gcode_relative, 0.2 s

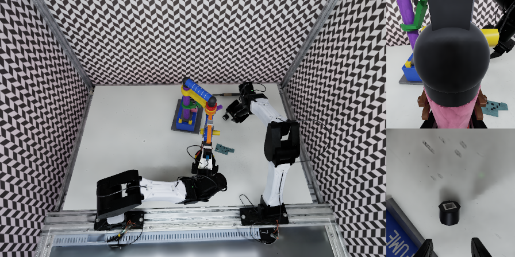R 479 -209 64, 29 28 -91, -67 -62 -41, 43. L 236 -59 158, 97 -13 -22, -13 -99 -1, 33. Camera -92 19 943, 49 -3 -87, -3 -100 2

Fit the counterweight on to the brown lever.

T1 G91 G1 X-0.4 Y0.0 Z-0.6 A-0.2 B0.2 C-0.1 S42.7
T2 G91 G1 X0.0 Y0.0 Z0.0 A0.0 B0.0 C0.0 S0.0
